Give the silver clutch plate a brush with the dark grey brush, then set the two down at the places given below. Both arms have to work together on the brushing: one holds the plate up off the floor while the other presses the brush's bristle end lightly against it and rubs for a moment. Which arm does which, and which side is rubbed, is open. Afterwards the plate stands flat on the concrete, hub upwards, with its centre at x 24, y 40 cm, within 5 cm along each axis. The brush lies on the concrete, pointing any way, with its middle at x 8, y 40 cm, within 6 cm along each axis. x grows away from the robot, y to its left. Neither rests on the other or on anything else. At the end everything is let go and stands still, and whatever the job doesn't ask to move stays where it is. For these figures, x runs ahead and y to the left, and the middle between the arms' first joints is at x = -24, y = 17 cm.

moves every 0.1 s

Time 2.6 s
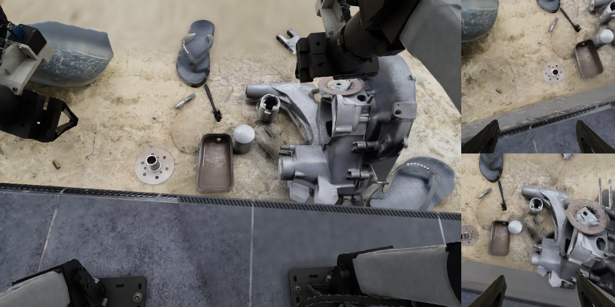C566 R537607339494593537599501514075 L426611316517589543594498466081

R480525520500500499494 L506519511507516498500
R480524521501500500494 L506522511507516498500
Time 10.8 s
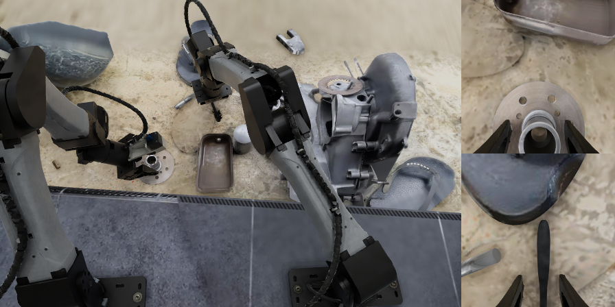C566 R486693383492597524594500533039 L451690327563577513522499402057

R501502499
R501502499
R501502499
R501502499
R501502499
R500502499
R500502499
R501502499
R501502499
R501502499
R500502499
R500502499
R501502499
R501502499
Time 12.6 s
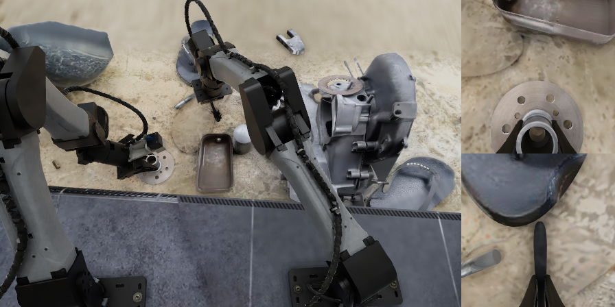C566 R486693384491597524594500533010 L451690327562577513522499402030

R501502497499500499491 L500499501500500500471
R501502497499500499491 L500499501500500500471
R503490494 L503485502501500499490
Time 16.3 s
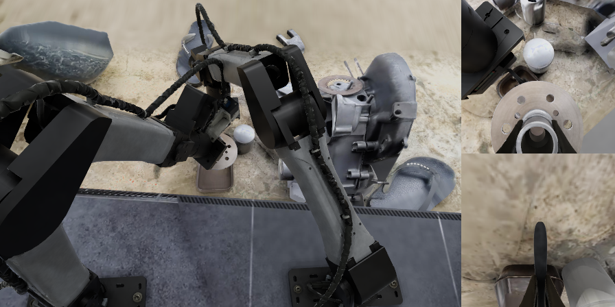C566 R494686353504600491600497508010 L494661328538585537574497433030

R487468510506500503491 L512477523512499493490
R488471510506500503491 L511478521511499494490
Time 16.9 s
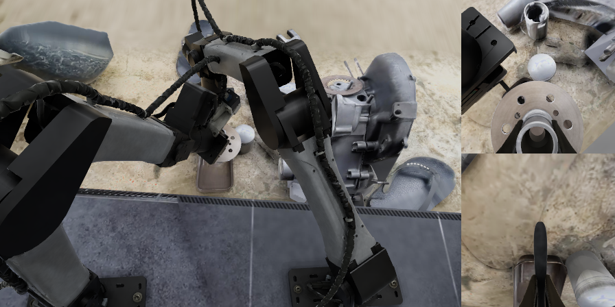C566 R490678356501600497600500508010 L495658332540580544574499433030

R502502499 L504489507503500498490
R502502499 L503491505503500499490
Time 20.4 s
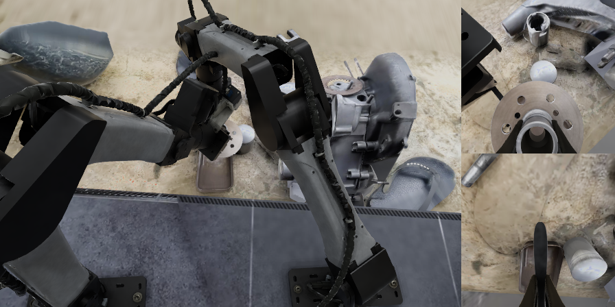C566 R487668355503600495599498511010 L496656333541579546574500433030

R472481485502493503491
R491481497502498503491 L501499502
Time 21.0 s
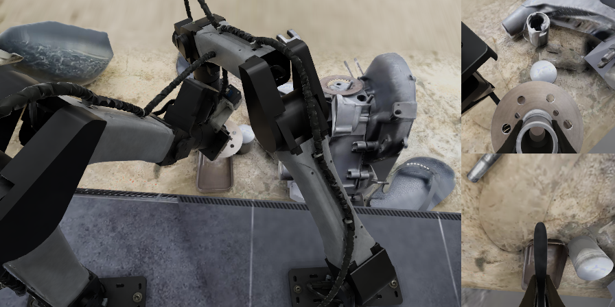C566 R489668355501600494600499509010 L496656333541579546574500433030

R527480519503508501491
R520480515503506501491
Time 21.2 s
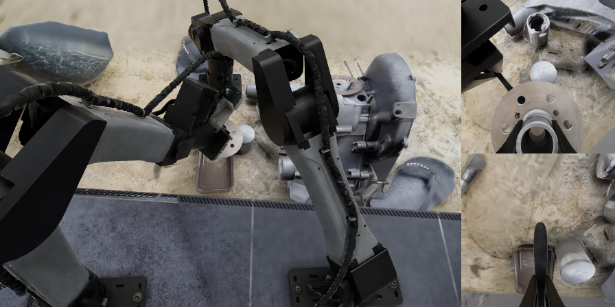C566 R495668359501600494600499503010 L496656333541579546574500433030

R502480505503501501491
R489480498503497501491
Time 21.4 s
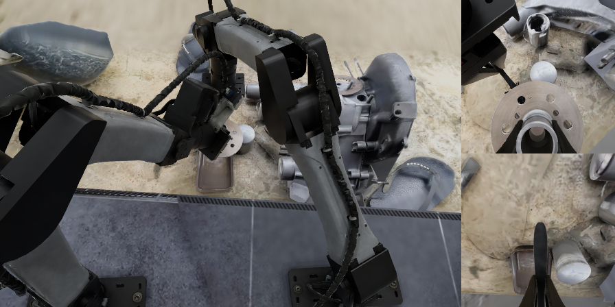C566 R496668359501600494600499502010 L496656333541579546574500433030

R474480490503493502491
R462480483503490502491
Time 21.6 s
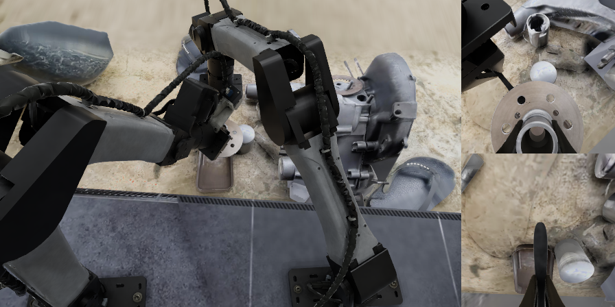C566 R493668357501600494600499505010 L496656333541579546574500433030

R464480484503491502491
R469480486503492502491
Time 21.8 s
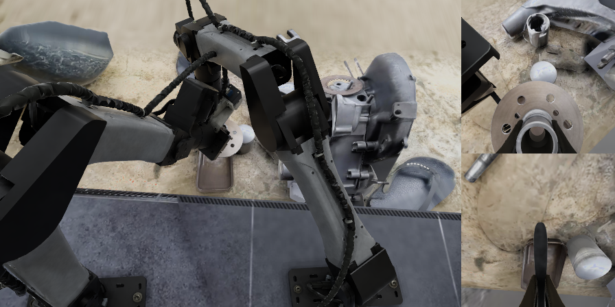C566 R486668353502600494599499511010 L496656333541579546574500433030

R477480490503494502491
R494486501503499502491
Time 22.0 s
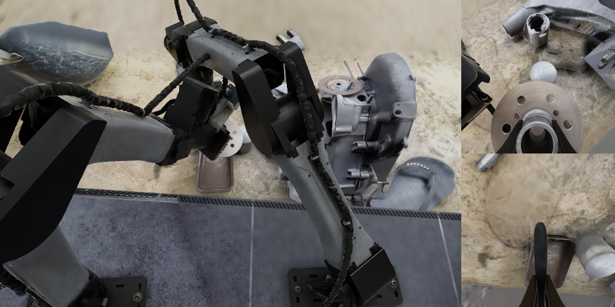C566 R484668351502600494599499514010 L496656333541579546574500433030

R506491509503502501491
R511493513503504501491
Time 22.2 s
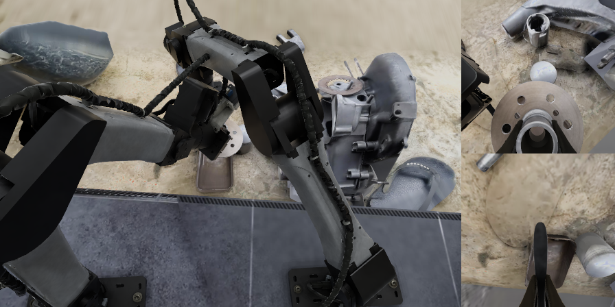C566 R484668352502600494599499513010 L496656333541579546574500433030

R511498513503504501491
R510502511503503501491
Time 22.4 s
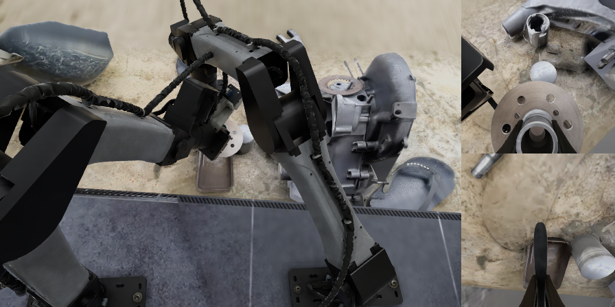C566 R486668354501600494599499511010 L496656333541579546574500433030

R507506508503502501491
R505508505
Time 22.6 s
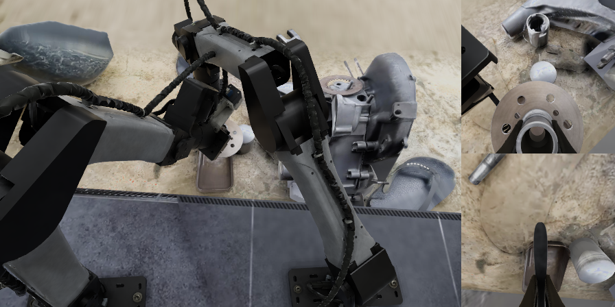C566 R487669355501600495599500510010 L496656333541579546574500433030

R505508504
R505507505
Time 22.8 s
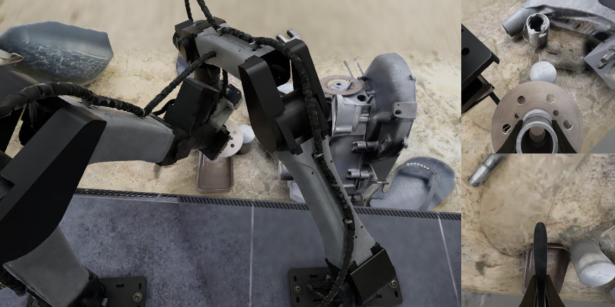C566 R487670355500600496600500510010 L496656333541578546574500433030

R507509504501502500491
R508511502
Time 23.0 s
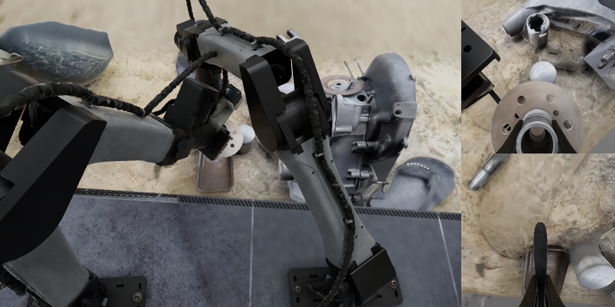C566 R487670356500600497600501509010 L496656333541578546574500433030

R507511501
R505509500
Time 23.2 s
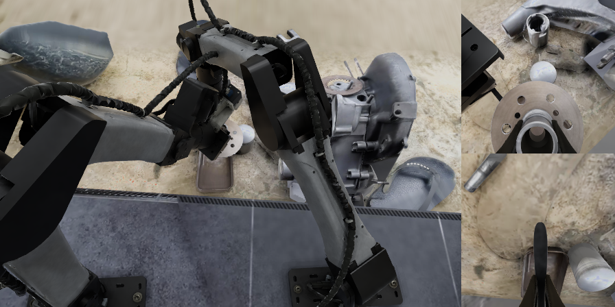C566 R488671357499600497600501509010 L496656333541578546574500433030

R504507499
R504507498
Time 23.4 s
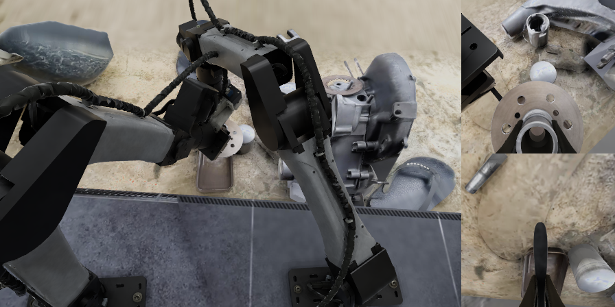C566 R488671357499600497600501509010 L496656333541579546574500433030

R504507498
R504507498
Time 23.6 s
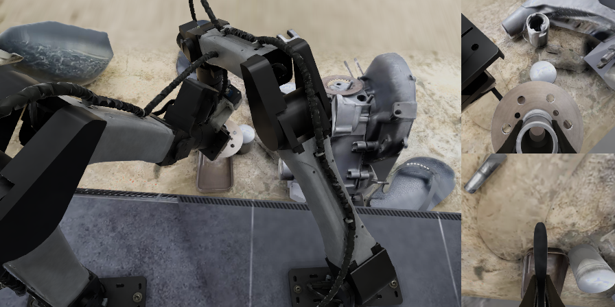C566 R488671357499600497600501509010 L496656333541579546574500433030

R504506498
R503505499
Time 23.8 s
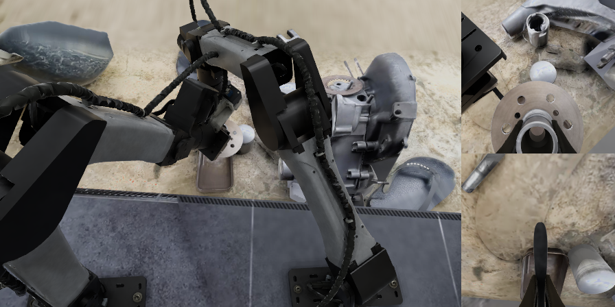C566 R488672356500600497600501508010 L496656333541579546574500433030

R503503499
R501502500
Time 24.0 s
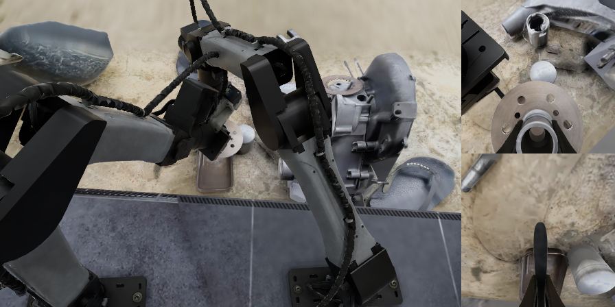C566 R488672356500600497600501508010 L496656333541579546574500433030

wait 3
R499501501 L486501496500501499490
R498501502 L472502492500503499490
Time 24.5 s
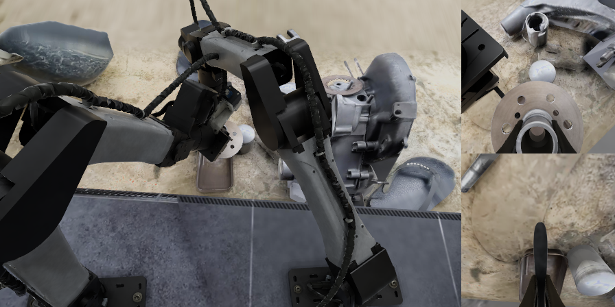C566 R489673356500600496600500508010 L495657332542579545574499433030

R496499501 L460503490500504500490
R493495500502500500491 L456497496502505500490
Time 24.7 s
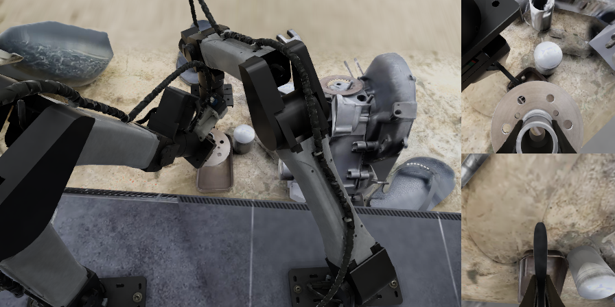C566 R489675356501600496600500508010 L487660329541581543574498433030

R491490499 L460491500504507499490
R493490500 L476489501505508498490
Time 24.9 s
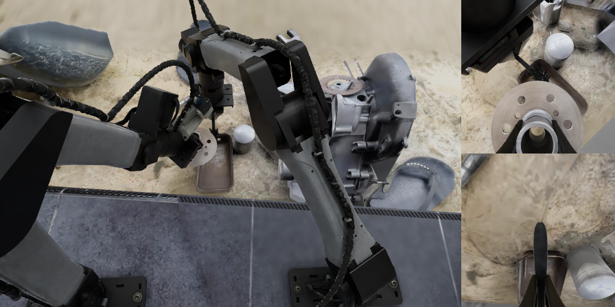C566 R489675356501600496600499508010 L479659330541580543574498433030

R490489497 L476493502504509498490
R488488494503500501491 L473497503503510498490
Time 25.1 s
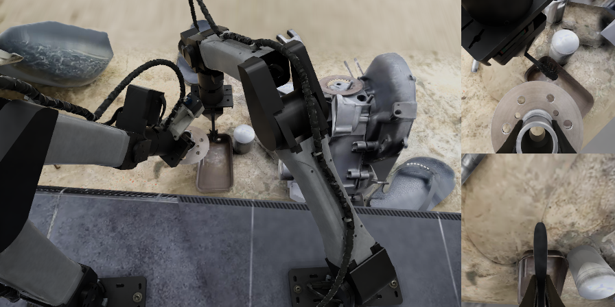C566 R489675355502600496600499507010 L475659330543579544572499431030

R486486493503500501491 L468499504502510498490
R483482492504500502491 L462504507501509499490
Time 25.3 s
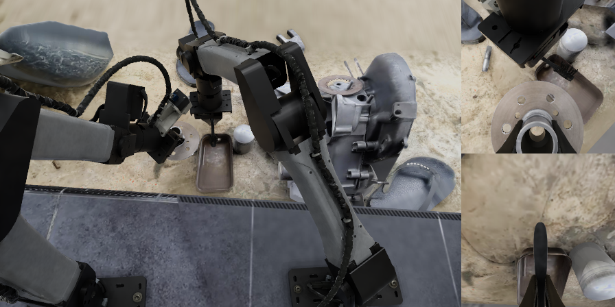C566 R489677352503600494600497508010 L468659332544578545572500430030

R480476496506500503491 L465508507499510500490
R480473498507501504491 L473510508498511499490
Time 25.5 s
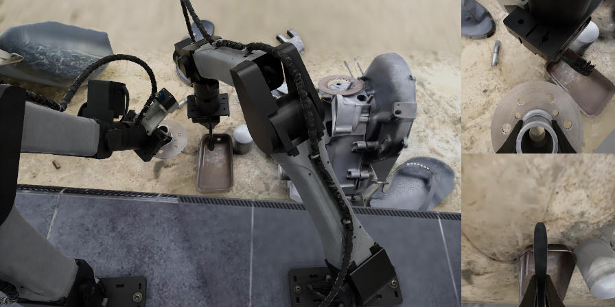C566 R487677350504600494600497508010 L461660334544578545571501429030

R479471498508501504491 L474509513498511499490
R478472497508501504491 L475509516498512498490
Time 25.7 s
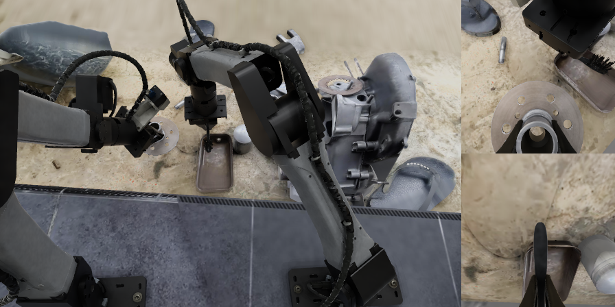C566 R486677349503600495600497507010 L456662338545578544568502427030

R479474497508501504491 L479508513498511497490
R476475495508501504491 L479511513497510497490
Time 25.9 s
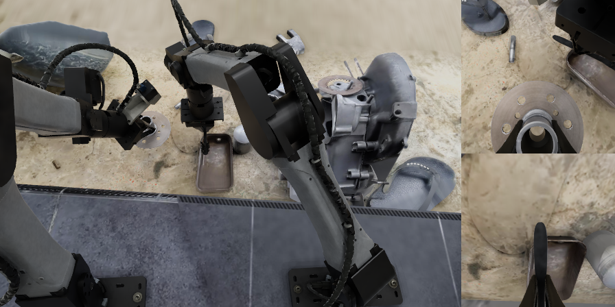C566 R484676347503600496600497507010 L450663342545578543567503425030

R474476493508501503491 L480513512496510496490
R477476496507501503491 L487512509496509496490
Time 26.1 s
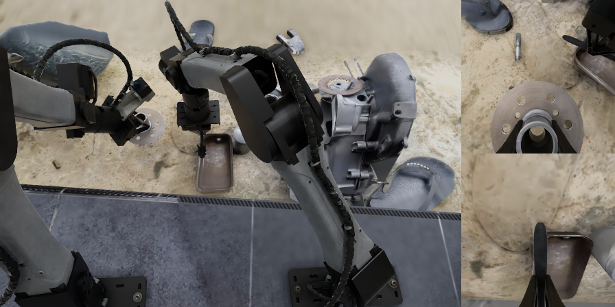C566 R481676344504600498600497507010 L446665346546578542564503424030

R473476495508501504491 L485513511496509496490
R471477492508502504491 L485513512496509495490
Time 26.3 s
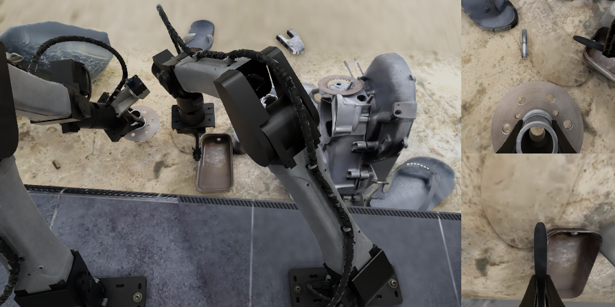C566 R479676342504600499600496507010 L443667349547578541562504422030

R477478495507502504491 L491511507495508495490
R472479494508502504491 L489512508495507495490
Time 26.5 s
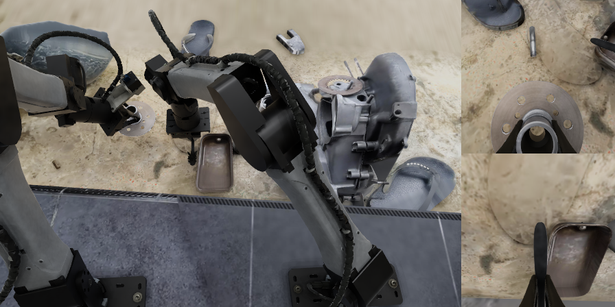C566 R476676340504600500600496507010 L439669353547578541561505421030

R469480493508502504491 L490514506495507494490
R464483490509502504491 L489518512495508494490
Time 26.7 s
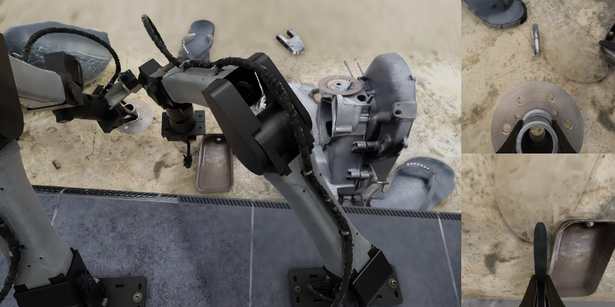C566 R473676338504600502600496506010 L436671356548578539559505419030

R459486487509502504491 L487521512495507494490
R456491486509502504491 L490521508494506494490
